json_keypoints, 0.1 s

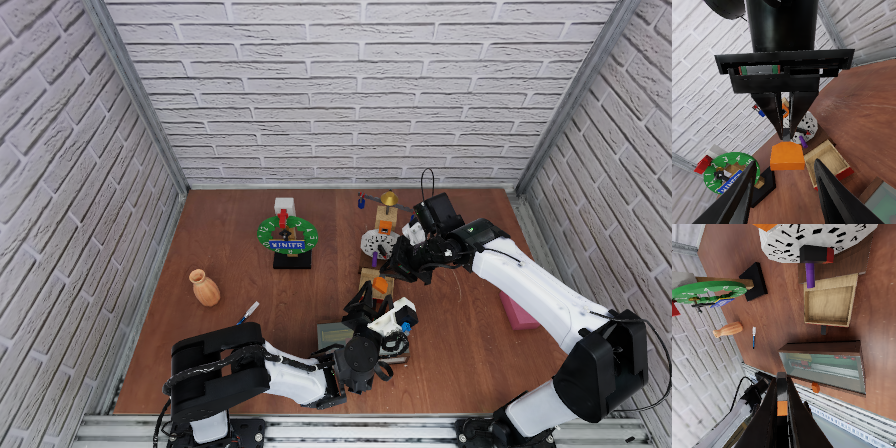R 302 -61 208, 17 60 -78, -22 -75 -62, 10. L 248 -37 202, 96 -27 -1, -21 -74 -63, 59. Camera -108 50 896, 62 0 -79, 0 -100 0
{"right": {"points": [282.1, -133.0, 301.8, 305.4, -49.9, 217.2, 298.9, -72.2, 198.7]}, "left": {"points": [132.3, -5.0, 202.6, 239.7, -66.1, 177.0, 256.2, -7.6, 226.8]}}

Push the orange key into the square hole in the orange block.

{"right": {"points": [282.1, -133.0, 301.8, 304.7, -52.4, 215.1, 299.7, -69.6, 200.8]}, "left": {"points": [140.5, -8.0, 201.5, 247.2, -69.9, 175.4, 264.5, -12.4, 224.3]}}
